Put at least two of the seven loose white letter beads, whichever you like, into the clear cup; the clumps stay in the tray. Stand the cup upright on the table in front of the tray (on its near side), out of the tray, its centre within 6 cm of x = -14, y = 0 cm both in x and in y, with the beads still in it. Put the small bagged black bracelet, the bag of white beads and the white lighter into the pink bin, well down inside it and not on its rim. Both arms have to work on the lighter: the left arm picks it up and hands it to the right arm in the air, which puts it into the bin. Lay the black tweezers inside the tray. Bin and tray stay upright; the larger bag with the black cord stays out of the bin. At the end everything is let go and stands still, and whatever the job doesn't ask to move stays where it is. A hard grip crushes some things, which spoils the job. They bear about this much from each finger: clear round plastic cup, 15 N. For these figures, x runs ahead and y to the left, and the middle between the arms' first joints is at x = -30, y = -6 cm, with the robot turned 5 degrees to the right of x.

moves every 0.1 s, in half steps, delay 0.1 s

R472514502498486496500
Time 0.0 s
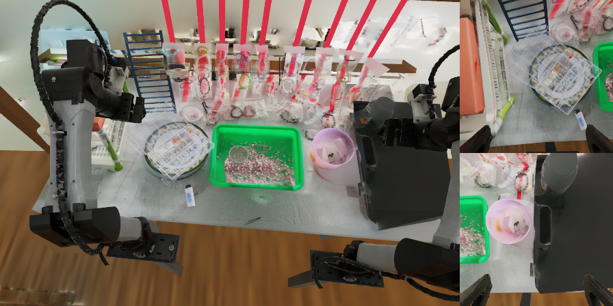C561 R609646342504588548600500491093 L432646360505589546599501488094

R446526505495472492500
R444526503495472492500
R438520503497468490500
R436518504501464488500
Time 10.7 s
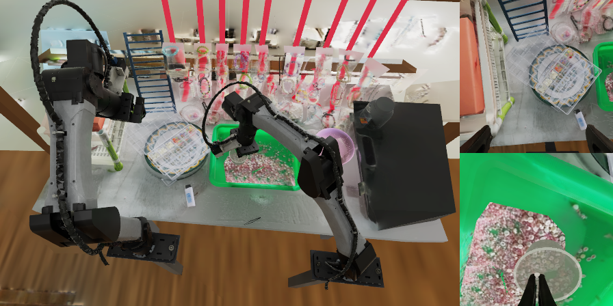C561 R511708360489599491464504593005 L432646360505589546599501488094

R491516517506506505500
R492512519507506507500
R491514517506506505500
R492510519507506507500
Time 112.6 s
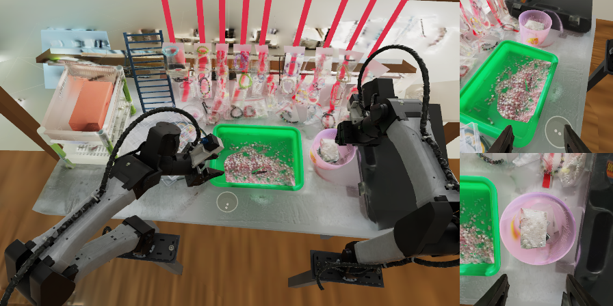C561 R589673356500595531600500499059 L495668332581553525530498405051

hold
hold
hold
hold
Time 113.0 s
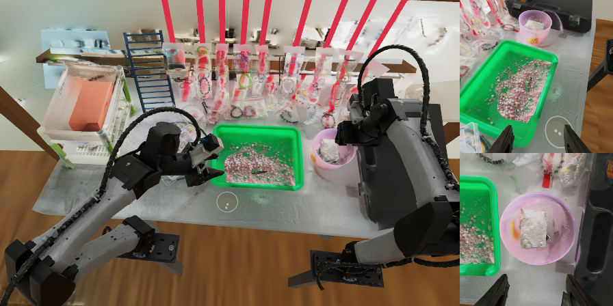C561 R589673356500595531600500499059 L495668332581553525530498405051

hold
hold
hold
hold
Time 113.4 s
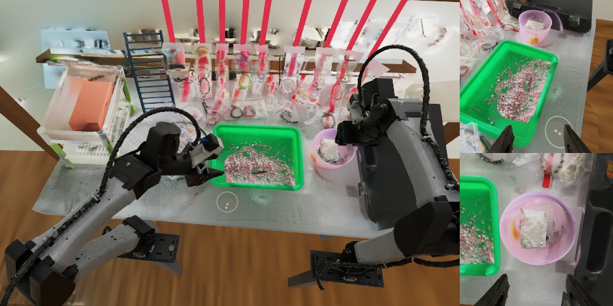C561 R589673356500595531600500499059 L495668332581553525530498405051

hold
hold
hold
hold
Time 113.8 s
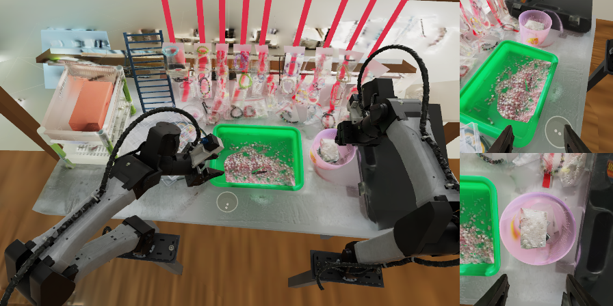C561 R589673356500595531600500499059 L495668332581553525530498405051

done
